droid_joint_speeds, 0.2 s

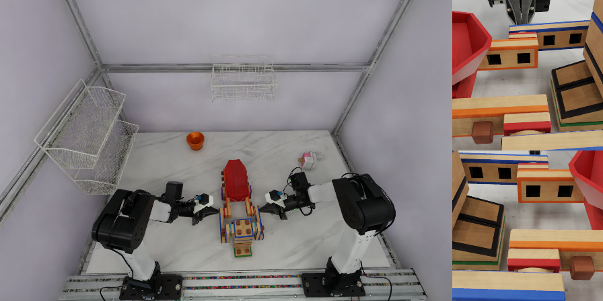R joints 11 107 42 -9 -67 -74, 259 -93 47, -8 92 -37, 100 9 1, 0. L joints -12 98 28 19 65 51, 248 93 63, 5 -94 -33, -100 -4 -4, 0. Camera -127 62 878, 65 -1 -76, -2 -100 0

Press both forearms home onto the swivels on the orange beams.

[-0.05, 0.01, 0.02, -0.10, 0.06, -0.07, 1.00, 0.06, 0.00, -0.02, -0.05, -0.02, 0.04, 1.00]
